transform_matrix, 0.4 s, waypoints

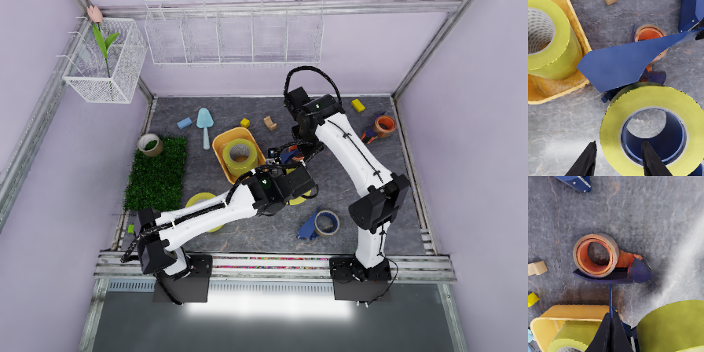R 374 -110 178, 17 -3 -98, -92 -37 -15, 3. L 247 -24 179, 52 -8 -85, 6 -99 13, 41. Camera 0 0 851, 38 3 -93, 2 -100 -3
right matrix: 0.360 -0.917 0.171 0.374 -0.928 -0.371 -0.033 -0.110 0.094 -0.147 -0.985 0.178; gripper: 0.003
left matrix: 0.851 0.060 0.521 0.247 0.119 -0.990 -0.079 -0.024 0.511 0.129 -0.850 0.179; gripper: 0.041

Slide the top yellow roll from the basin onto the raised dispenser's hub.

right matrix: 0.365 -0.918 0.153 0.371 -0.928 -0.372 -0.019 -0.109 0.075 -0.135 -0.988 0.178; gripper: 0.000
left matrix: 0.845 0.022 0.534 0.241 0.066 -0.996 -0.062 0.014 0.531 0.088 -0.843 0.216; gripper: 0.042
